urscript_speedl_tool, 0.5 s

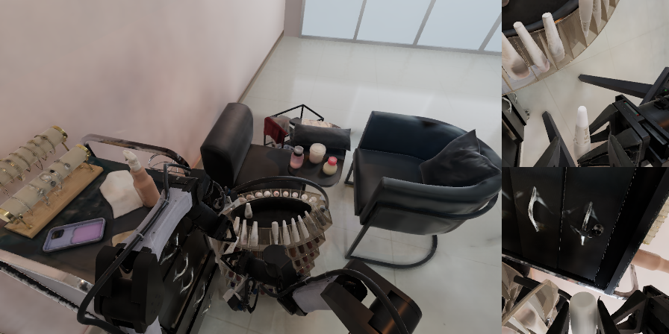R -83 727 325, -88 26 40, -32 -94 -10, 22. L -78 681 374, 54 84 -7, 68 -49 -55, 42. Camera 1111, -1 71 70, 100 2 0

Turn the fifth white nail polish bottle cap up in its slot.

speedl(in_tool([0.003, 0.003, 0.000, -0.01, 0.01, -0.01]), a=5) # right
rq_move(221) # right
speedl(in_tool([0.001, 0.000, 0.036, 0.00, 0.02, 0.02]), a=5) # left
rq_move(138) # left
